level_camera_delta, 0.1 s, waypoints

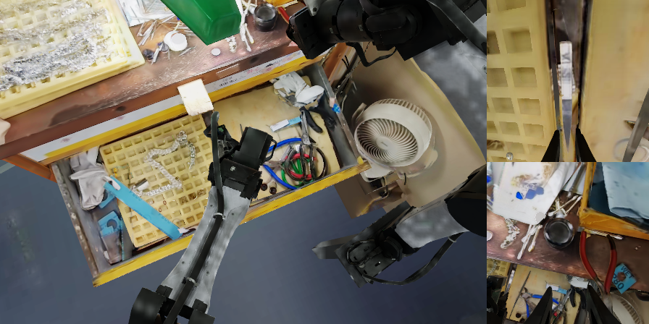R 100 429 374, -31 76 57, 81 -10 57, 33. L -24 730 201, -15 93 34, 93 2 36, 13. Camera 756, 1 95 30, 100 -1 0

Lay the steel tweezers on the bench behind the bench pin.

R500500500500500500501 L499500501499499501496
